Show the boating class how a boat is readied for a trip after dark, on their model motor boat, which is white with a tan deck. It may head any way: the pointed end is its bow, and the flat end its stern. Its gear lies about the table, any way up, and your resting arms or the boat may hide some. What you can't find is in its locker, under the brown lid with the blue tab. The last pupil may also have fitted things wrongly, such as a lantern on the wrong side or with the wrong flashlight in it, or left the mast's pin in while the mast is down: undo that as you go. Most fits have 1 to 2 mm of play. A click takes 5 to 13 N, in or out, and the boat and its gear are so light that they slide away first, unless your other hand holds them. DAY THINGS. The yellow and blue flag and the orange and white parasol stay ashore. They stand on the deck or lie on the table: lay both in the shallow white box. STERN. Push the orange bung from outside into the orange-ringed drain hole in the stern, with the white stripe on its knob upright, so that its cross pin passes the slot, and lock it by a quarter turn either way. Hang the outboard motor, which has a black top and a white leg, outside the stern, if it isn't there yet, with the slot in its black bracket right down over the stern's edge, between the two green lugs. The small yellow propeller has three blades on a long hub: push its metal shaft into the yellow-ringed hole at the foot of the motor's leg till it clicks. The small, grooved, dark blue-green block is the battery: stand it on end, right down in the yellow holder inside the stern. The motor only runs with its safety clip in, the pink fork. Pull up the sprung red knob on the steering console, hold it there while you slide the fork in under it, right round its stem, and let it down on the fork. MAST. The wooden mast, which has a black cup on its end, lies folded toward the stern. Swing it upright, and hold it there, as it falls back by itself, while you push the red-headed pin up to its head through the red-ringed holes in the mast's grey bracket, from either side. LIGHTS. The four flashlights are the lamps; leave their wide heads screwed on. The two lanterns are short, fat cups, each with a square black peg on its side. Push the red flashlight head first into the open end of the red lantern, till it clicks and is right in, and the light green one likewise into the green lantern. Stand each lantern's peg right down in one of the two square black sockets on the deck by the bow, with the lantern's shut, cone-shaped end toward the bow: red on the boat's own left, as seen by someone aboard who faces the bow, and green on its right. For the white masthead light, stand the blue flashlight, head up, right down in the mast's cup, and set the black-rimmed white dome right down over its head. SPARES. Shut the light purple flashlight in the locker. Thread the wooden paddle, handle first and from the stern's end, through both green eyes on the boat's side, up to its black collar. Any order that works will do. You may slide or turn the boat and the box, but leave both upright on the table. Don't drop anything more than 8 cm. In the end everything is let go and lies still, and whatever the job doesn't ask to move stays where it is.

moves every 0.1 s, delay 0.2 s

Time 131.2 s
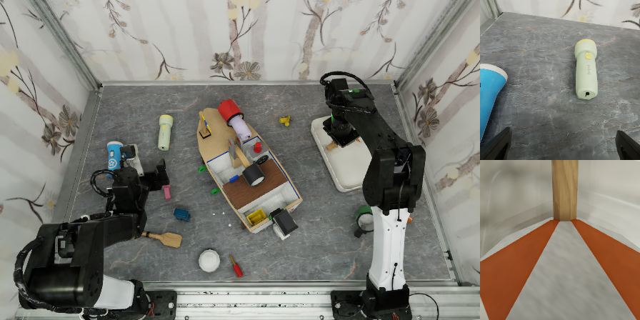C563 R587708375523597507547495412019 L434703347492543590599493512102

R499499499
hold
hold
hold
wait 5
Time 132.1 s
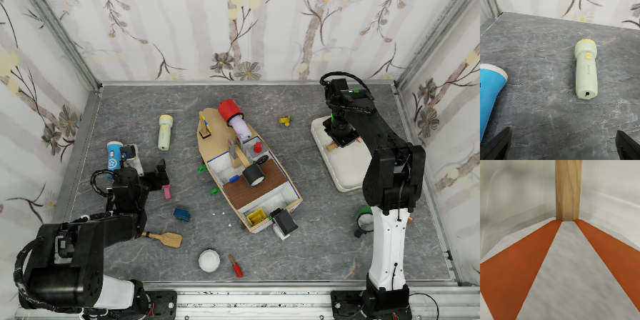C563 R587709375523597507547495412025 L434703347492543590599493512102

hold
hold
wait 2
R495487499 L511482494500498500460
R491474497500499500500 L523465488499496500460
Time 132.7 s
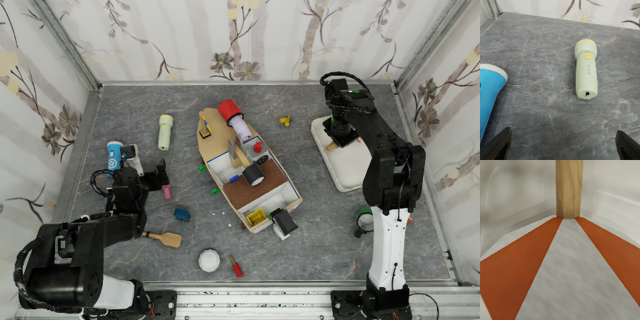C563 R587709375522597507548495412025 L434703347492543590599493512102

R489461496 L533449485500494501460
R486451496 L531445485499490501472
R484444493 L526455485495486501481
R485440489 L523465482491483502495
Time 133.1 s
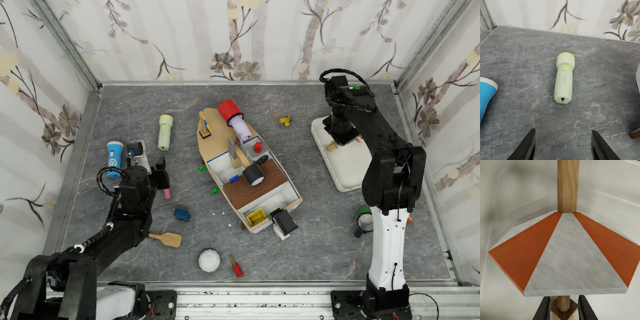C563 R586704375522597507548495413025 L445689345494539592599493509047

R490455488 L519473483491483502500
R496477487497502499500 L514476485492483503500
R501500486494502498500 L509479487493483503500
R503503490495502498500 L511480491494483504500
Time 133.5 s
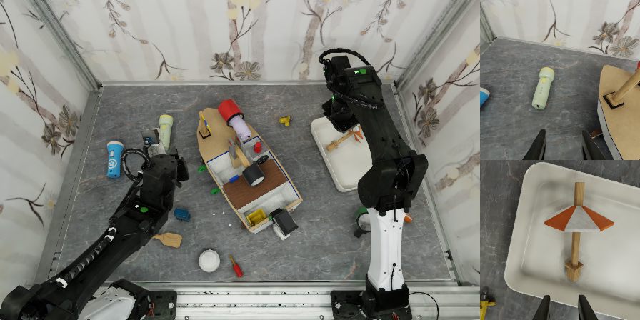C563 R580686376521597513549501413025 L459673343489541591598492516035

R502502495497501499500 L516481495494484504500
R501502497 L516483496495484504500
R501502499 L517484500496483504500
R500502501 L519486503496483505500
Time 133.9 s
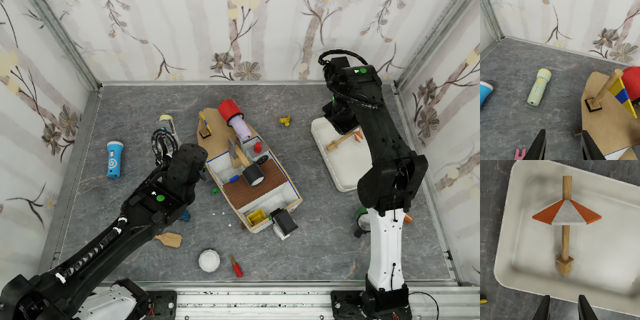C563 R581686372522597508549496413025 L470664343478544587596493527035

R501503501 L519488506497484505500
R500503501 L517494509497484505500
R500502501 L512499510497484506500
R500501501 L510501510497486506500
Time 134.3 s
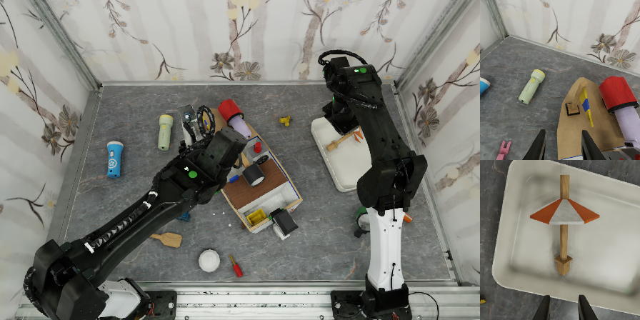C563 R581686372522597507548496412025 L480659347470546583593494537035

L506502507497488506500
L499503506498491506500
L494504506499492506500
L492505506499494506500
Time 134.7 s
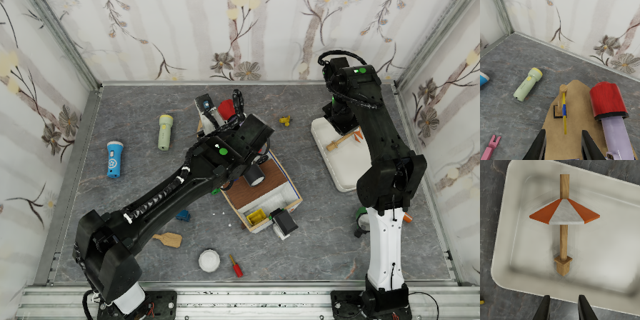C563 R581687372522597507548496412025 L487659353461548579589496546035

L493505506499495505500
L493504507500495505500
L492503507500495504500
L492503508500495504500
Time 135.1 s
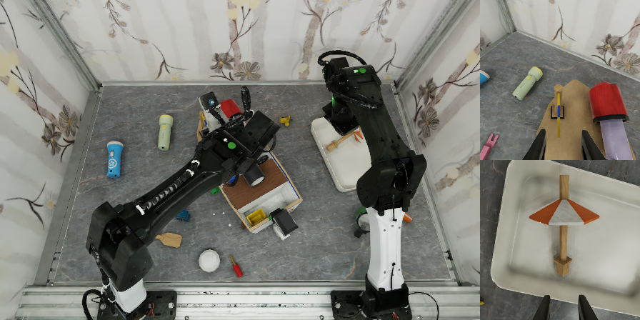C563 R581687372522597507548495412025 L488661355459548577587498549035

L492503508500495505500
L492502506500496505500
L491501503500496505500
L491500501500496505500
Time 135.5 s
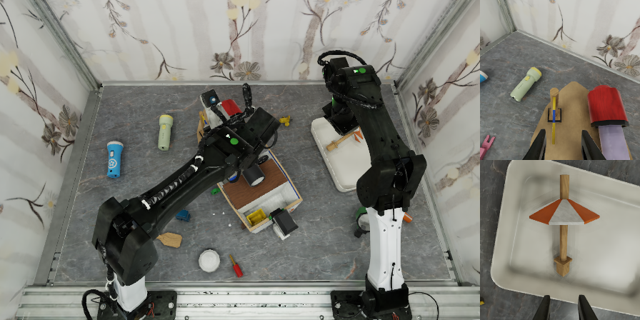C563 R581687372522597507548495412025 L488662357457548576587497550035

L491499501500496504500
L491500501500497504500
L491500500500497505500
L492501500500497504500
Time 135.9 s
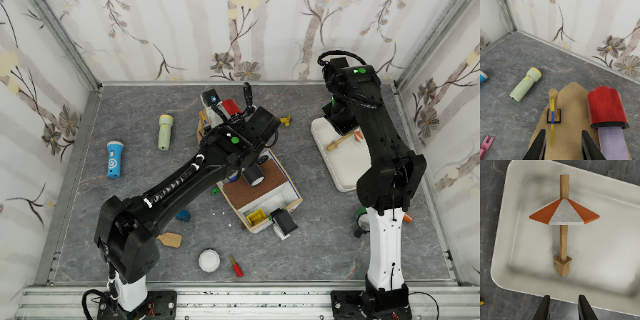C563 R581687372522597507548495412025 L488662358457548576586497551035

L495502500499498503500
L497501500
hold
L500498500
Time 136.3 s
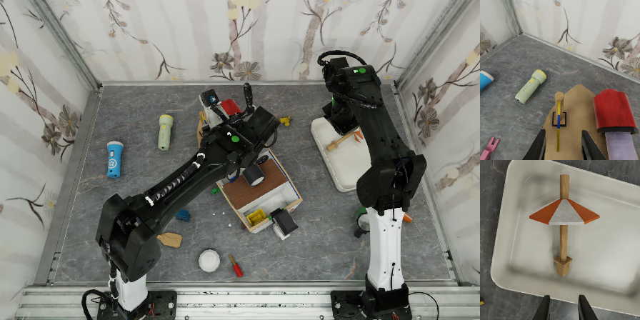C563 R581687372522597507548495412025 L486663358453547575585501553035

L501498500
L501498500
hold
hold
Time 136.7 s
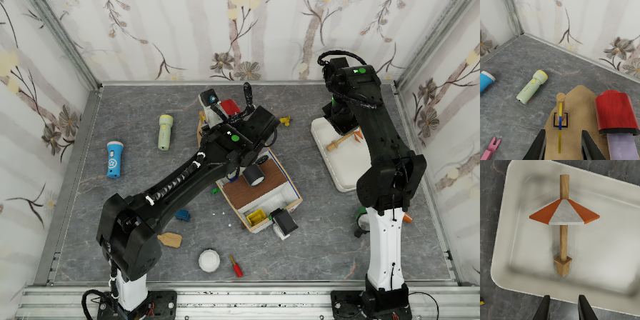C563 R581687372522597507548495412025 L485662358453547575585501553035

hold
L495504508
L490507515
L487510519
L489513518
L497513512497503500500
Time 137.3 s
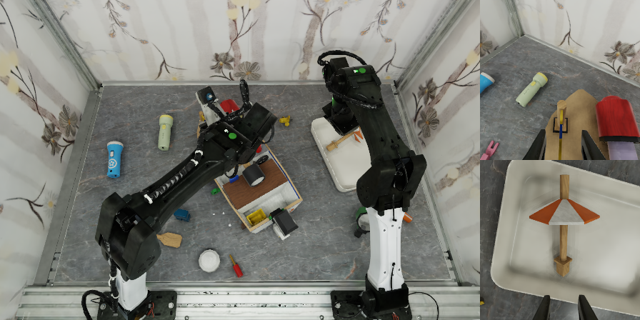C563 R581687372522597507548495412025 L483662361451546574584499555035

L502513510497504500500
L503515509497504500500
L502516510497504500500
L500517509496504500500
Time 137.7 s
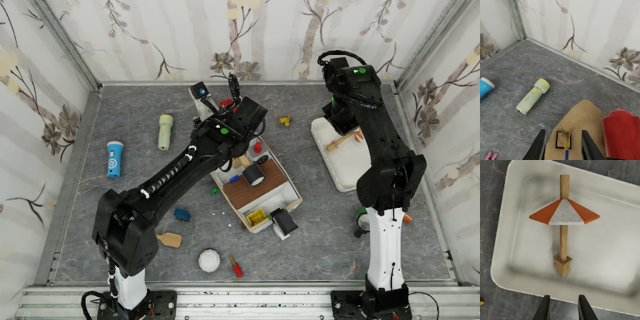C563 R581687372522597507548495412025 L479663364450545574583499556035

L500517509496504500500
L501517509496504500500
L502517508497504500500
L503516506497503500500
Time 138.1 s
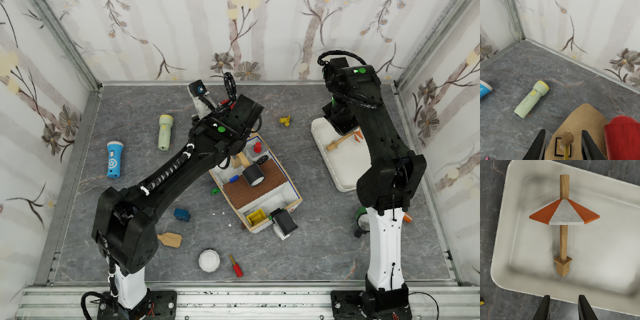C563 R581687372522597507548495412025 L478664367451545574583499556035

L505514503497503500500
L505512502497503499500
L505511502497503499500
L505510502497503499500
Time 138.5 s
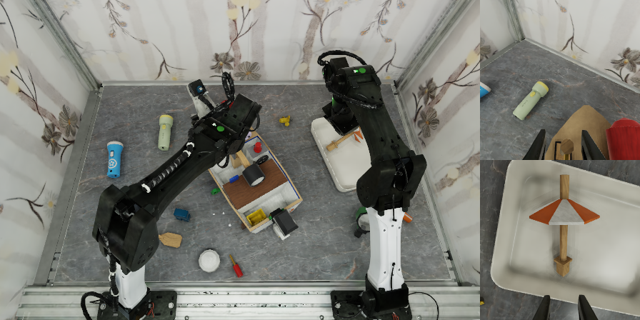C563 R581687372522597507548495412025 L477665368450545574583500555035

L504510501497503500500
L503508500498502500500
L501505500
hold
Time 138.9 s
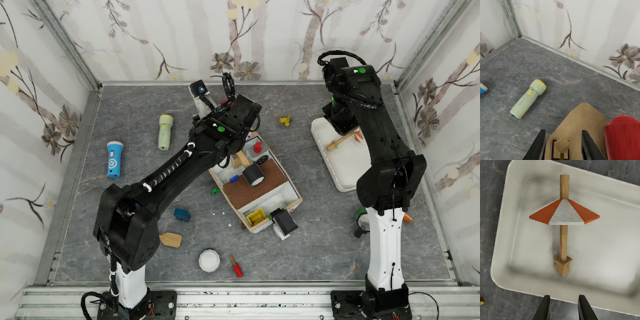C563 R581687372522597507548495412025 L478667368452546575584500554035

hold
hold
hold
L499500500500500500464
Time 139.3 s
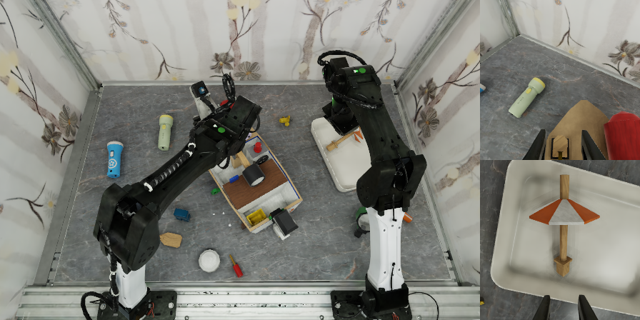C563 R581687372522597507548495412025 L479668368453547575585500553035

L499500500500500500464
L499499500500500500486
L499499499500500500489
L499499499500500500489
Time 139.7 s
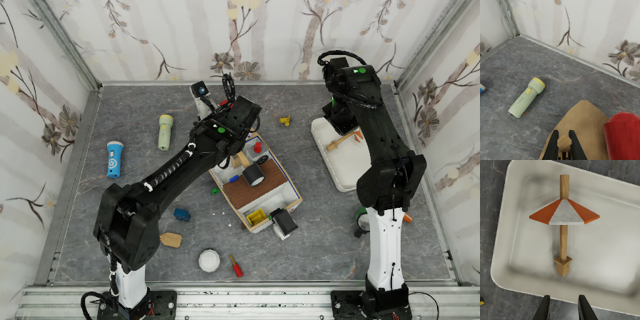C563 R581687372522597507548495412025 L479668368453547575585501553011

L499499499500500500489
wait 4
R495488490504493500505 L499485499
R489476480508486501505 L499470499
R482461474512481503500 L492458500500502498490
R477441484521477505500 L486451501500504496490
R474440491523476507500 L474457500500510492490
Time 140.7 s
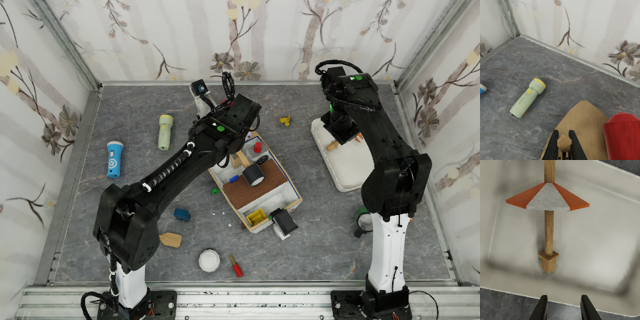C563 R580689365523597504553490416030 L479665368454548575585501552011

R474450490520475506500 L465454499501514489490
R473459489517475506500 L467454496502519485490
R472463488516475506500 L480457497503523483490
R471461488517475506500 L498463496503527482490
